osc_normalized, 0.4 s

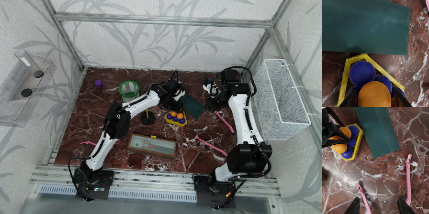R 334 -268 220, 29 16 -94, 50 -87 0, 45. L 390 -118 70, 12 -50 -86, -54 -76 37, 49. Camera -139 -43 972, 51 3 -86, 6 -100 0

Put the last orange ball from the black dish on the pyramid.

[0.000, 0.000, 0.000, 0.000, 0.000, 0.000, 0.02, 0.014, 0.046, 0.135, -0.003, -0.006, -0.001, 0.01]
